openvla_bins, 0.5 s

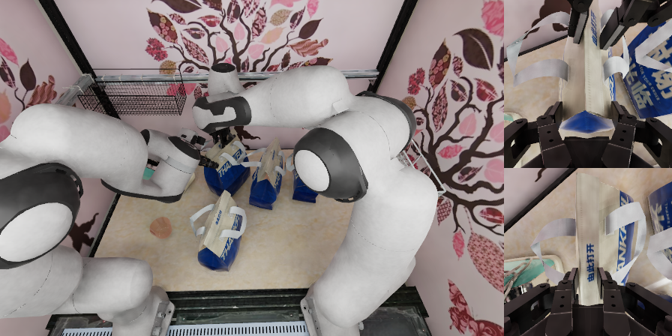R -132 -102 901, -15 57 81, 83 52 -21, 24. L -173 -20 901, 39 16 91, 85 31 -42, 57. Camera 881, -1 -65 -76

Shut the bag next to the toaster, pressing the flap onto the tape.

130 118 104 128 128 128 73 127 129 128 128 127 129 50
